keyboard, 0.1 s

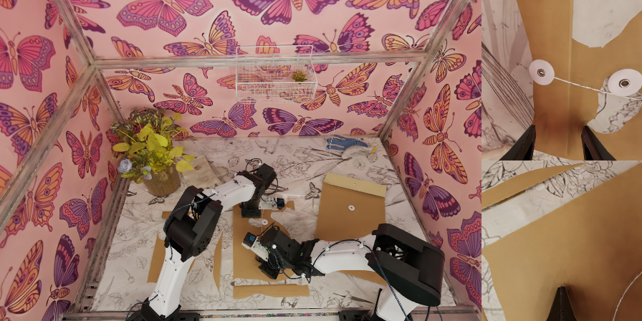R 44 886 299, -51 81 27, 47 1 88, 0. L 17 880 482, -3 97 22, 0 22 -97, 49. Camera 904, -2 78 63, 100 2 0

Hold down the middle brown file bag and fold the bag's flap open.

-
